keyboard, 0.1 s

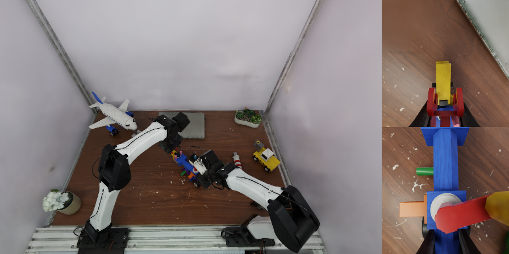R 54 826 364, -35 87 34, 69 0 72, 28. L -94 780 502, -7 97 25, 68 -14 72, 34. Camera 896, 0 78 63, 100 -1 0

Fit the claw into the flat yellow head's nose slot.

R> x14 L> f1 k1 j1 x14
